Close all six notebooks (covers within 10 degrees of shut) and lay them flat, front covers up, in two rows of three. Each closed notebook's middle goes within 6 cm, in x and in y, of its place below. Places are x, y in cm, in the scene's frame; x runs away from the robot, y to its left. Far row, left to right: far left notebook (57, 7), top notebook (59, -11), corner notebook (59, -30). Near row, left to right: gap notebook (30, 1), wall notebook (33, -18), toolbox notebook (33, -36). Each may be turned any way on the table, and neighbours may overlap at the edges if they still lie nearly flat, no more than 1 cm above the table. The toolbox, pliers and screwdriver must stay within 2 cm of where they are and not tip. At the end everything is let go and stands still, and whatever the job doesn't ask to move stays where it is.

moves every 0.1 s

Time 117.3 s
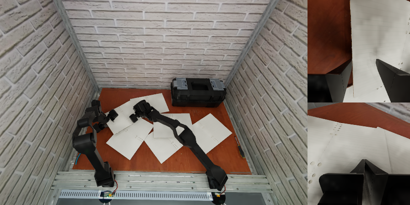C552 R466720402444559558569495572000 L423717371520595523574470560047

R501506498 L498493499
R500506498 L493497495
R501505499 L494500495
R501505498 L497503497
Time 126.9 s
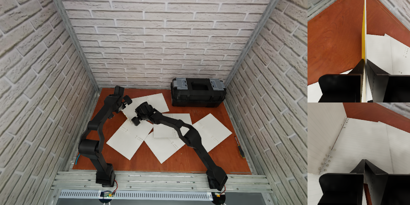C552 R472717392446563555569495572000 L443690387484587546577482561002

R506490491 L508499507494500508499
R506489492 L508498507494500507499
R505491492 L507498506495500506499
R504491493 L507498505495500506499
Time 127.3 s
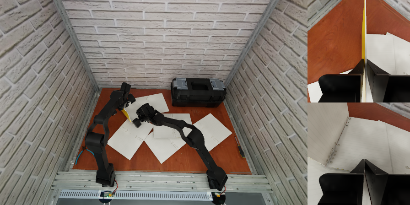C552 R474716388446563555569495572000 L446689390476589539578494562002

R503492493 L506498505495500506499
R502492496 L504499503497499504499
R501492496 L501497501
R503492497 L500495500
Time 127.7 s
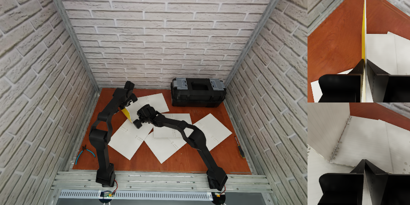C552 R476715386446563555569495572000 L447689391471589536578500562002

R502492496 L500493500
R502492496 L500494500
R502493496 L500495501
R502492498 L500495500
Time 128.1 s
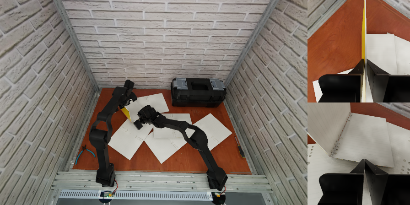C552 R477715384446563555569495572000 L447686391471589536578500562002

R501493497 L500495500
R501493497 L500495500
R501493497 L500496500
R501493498 L500496500
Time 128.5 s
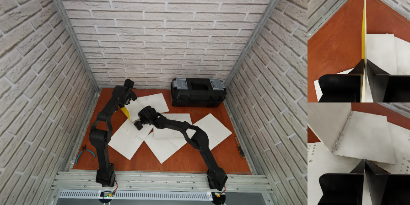C552 R478714383446563555569495572000 L447684391471589536578500562002

R502492498 L500495500
R501491497 L500495501
R501493497 L500496500
R501493498 L500496500
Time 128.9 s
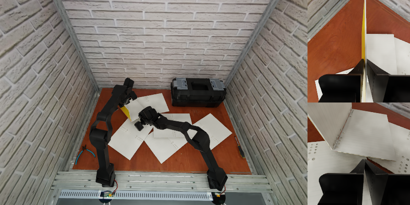C552 R479714381446563556569495572000 L447683391471589536578500562002

R502493498 L500496500
R501493499 L500497500
R499493501
R498494501
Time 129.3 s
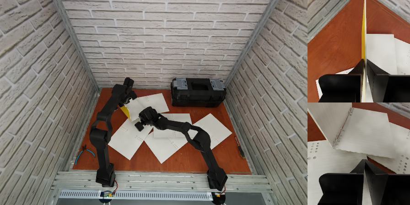C552 R479713380446563556569495572000 L447682391471589536578500562002

R499494502
R499494501
R499494501
R499495501
R500497501
hold
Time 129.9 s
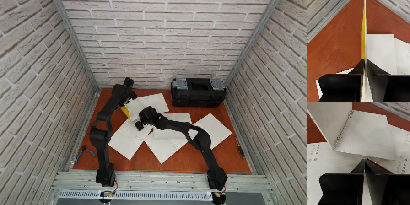C552 R479712381445562556569495572000 L447682391471589536578500562002

hold
L499500501500501500499
L494501506499503500499
L488502512498506499499
L481502517498508499499
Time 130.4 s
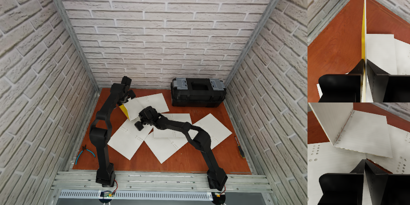C552 R479712381445562556569495572000 L444682394474590536581500558002

L475502521498510498499
L470502524499512499499
L464502526500513499499
L460502525500514500499
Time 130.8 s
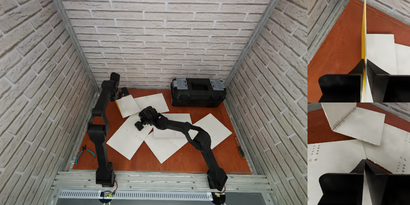C552 R479712381445562556569495572000 L431683404481590538590500544002

L458502523501515500499
L457501521502515501499
L458501518503514502499
L461500514503512502499
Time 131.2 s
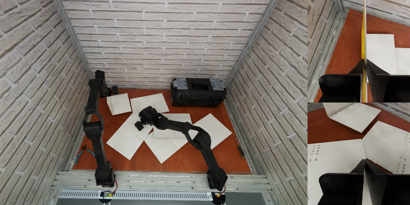C552 R479712381445562556569495572000 L414684412489589544597500526002

L466500510503510502499
L475499508503508502499
L485500504502505502499
L495500502
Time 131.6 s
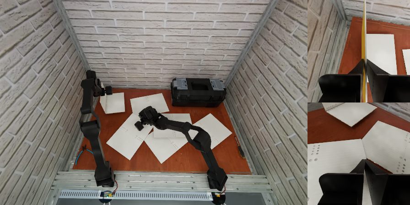C552 R479712381445562556569495572000 L405684415491587548599501517002

hold
hold
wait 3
R497503496494499494500 L500505500
R495506493488498489500 L501509500
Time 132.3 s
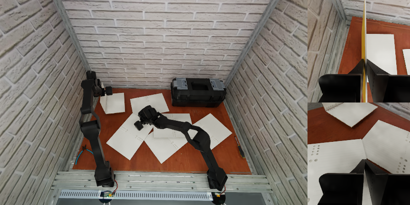C552 R478712380448567553568496573000 L405686415491587548599501517002

R496503494491498491500 L500508500
R496504494492498492500 L500507500
R495503495491498491500 L500506500
R496503494491499491500 L500508500
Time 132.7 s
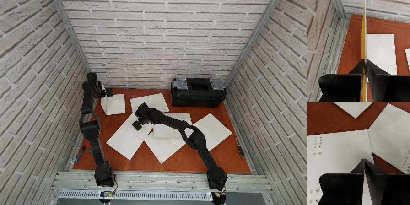C552 R477714377457580542566497575000 L405689415491588547599501517002

R498503496495499495500 L499507500
L500505500
L502503501499500502499
L504502501499499503499
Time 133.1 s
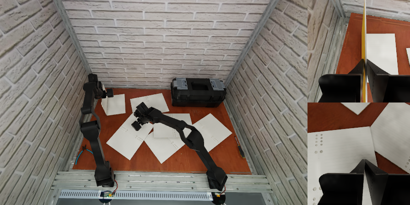C552 R477714377459582539566497575000 L406691415490588547599502516002

L505502501499499504499
L504501500499500504499
L504501500499500504499
L504501501499500504499
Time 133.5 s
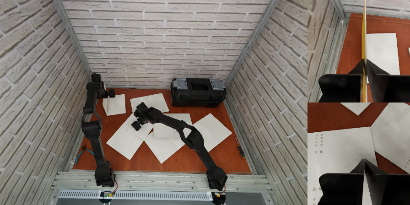C552 R477714377459582539566497575000 L407691415485587546598508517002

L503502501
L503501500500500502499
L503501500500500503499
L504502500499500504499
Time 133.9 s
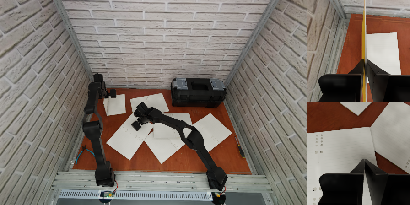C552 R477714377458582539566497575000 L409691416482587546598512516002

L503502501498499504499
L503502501499499504499
L504502501499500504499
L503502500499500503499
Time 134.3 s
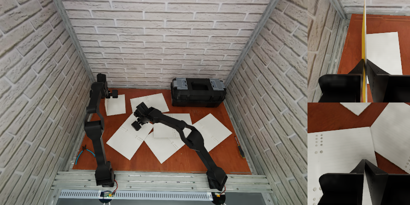C552 R477714377458582539566497575000 L410691416477586545597517516002

hold
hold
hold
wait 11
L500500501500500500540
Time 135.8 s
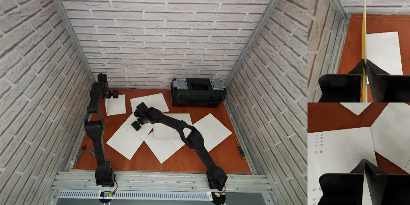C552 R477714377458582539566497575000 L411692416476586545597518516006

L499501500500500500540
L505497502501500500538
L511494503501500500516
L515491504
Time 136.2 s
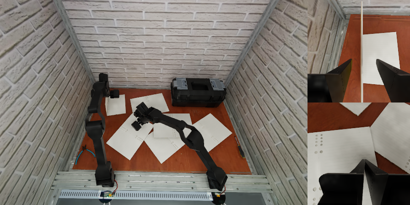C552 R477714377458582539566497575000 L413691417476586545597518516048

L515492503
L509495503
L509499503501500499500
L511502503502500497500
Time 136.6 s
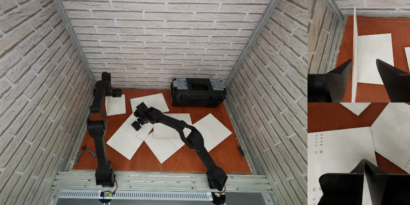C552 R477714377458582539566497575000 L417690417477586545597518517048

L514505503501500496500
L515504503501501496500
L514503503501500497500
L513506502501500497500
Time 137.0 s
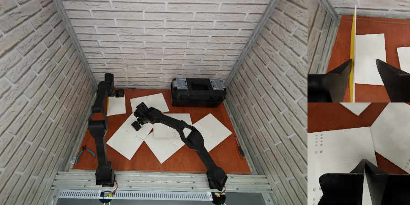C552 R477714377458582539566497575000 L423692418481587546598513517048

L513506503502500496500
L513509502501501496500
L513507503501501496500
L510505502501500497500
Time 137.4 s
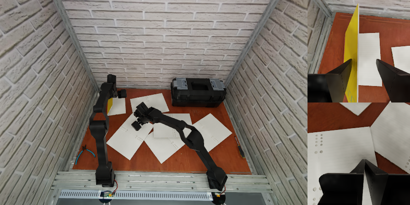C552 R477714377458582539566497575000 L427695419485587547598508517048

L510505502501500497500
L510508502501500496500
L511509502502501496500
L511510502502501496500
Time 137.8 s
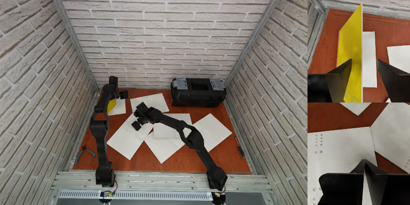C552 R477714377458582539566497575000 L431699420489587548599503517048

L508506502501500497500
L507506502501500496500
L507509502501500496500
L508513501501501496500
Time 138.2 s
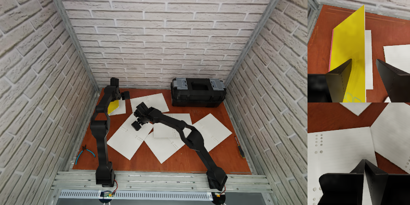C552 R477714377458582539566497575000 L433702420493587549599498517048

L508512501501500496500
L508512501501500496500
L508512502502500496500
L508514502502501496500
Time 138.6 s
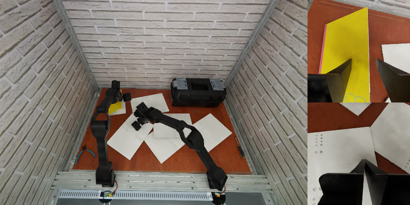C552 R477714377458582539566497575000 L436708420498586551598493517048

L506513502501501496500
L506513501500500497500
L505512501
L504514500
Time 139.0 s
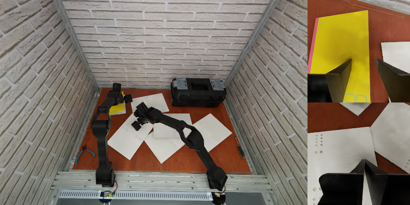C552 R477714377458582539566497575000 L439713420501586551598489517048

L503513501
L503508501
L502508501
L502508501
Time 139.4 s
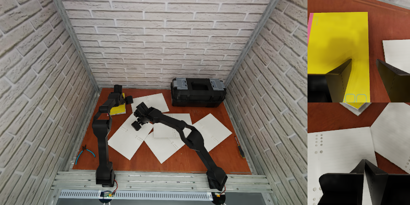C552 R477714377458582539566497575000 L439716421501586551598489517048

L502510500
L501508500
L501506500
L500501500
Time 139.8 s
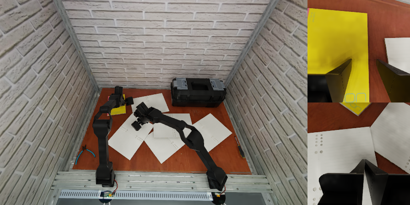C552 R477714377458582539566497575000 L440720420501586551598489517048

L500496501
L501494500
L501494501
L502495501
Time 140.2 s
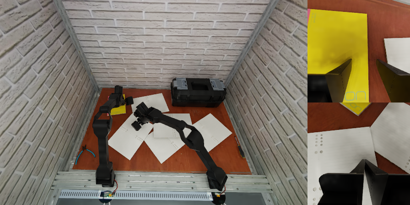C552 R477714377458582539566497575000 L440719420501586551598489517048

L501493501
L501494500
L500493501
L500494501
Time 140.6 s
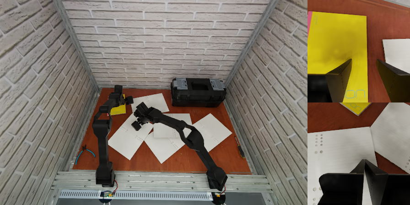C552 R477714377458582539566497575000 L440717420501586551598489517048

L500494500
L500494500
L501494501
L500494501
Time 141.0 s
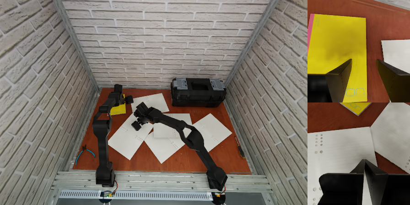C552 R477714377458582539566497575000 L440715420501586551598489517048

L500494501
L500495501
L500497501
L500498501
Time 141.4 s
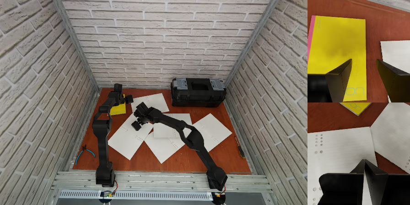C552 R477714377458582539566497575000 L440714421501586551598489517048

L501498500
L502498500
L500499501
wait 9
L499498497
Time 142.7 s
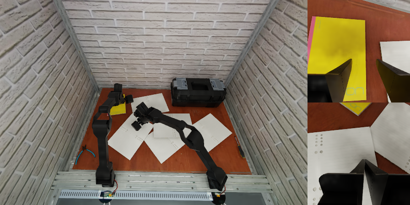C552 R477714377458582539566497575000 L440714421501586551598489517048

L495494488499497497500
L491489475497493495500
L486484463496490493500
L484483451495487491500
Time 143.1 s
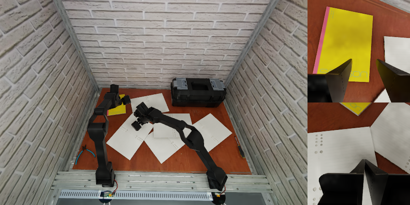C552 R477714377458582539566497575000 L435709410501588548595484527048

L484482441494485490500
L485485432493483489500
L487488427493481488500
L491494423493480487500
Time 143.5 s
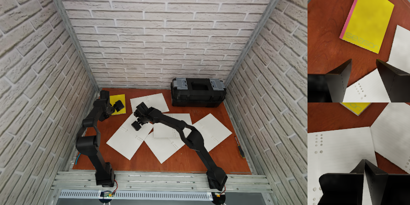C552 R477714377458582539566497575000 L429702383504591540582473552048

L496498423493481488500
L500503427493482489500
L502507432493483490500
L504510440494484490500
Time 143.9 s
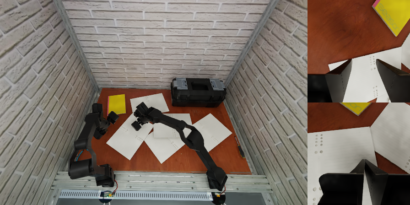C552 R477714377458582539566497575000 L429703354508594533562469572048

L505511451495486492500
L505510464496490494500
L503506478498494497500
L501502491
